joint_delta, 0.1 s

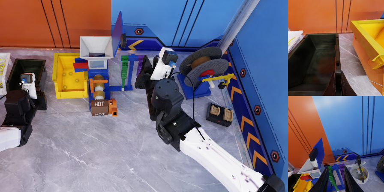R joints 33 83 63 19 31 16, 427 -126 341, 100 4 -2, 3 -97 -25, 31. L joints -4 107 45 39 -2 0, 486 275 80, 92 -4 -40, -4 -100 -1, 10. Camera 6 2 847, 50 -16 -85, -9 -99 14

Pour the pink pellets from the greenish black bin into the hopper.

R500500500500500500501 L499499499516511513490
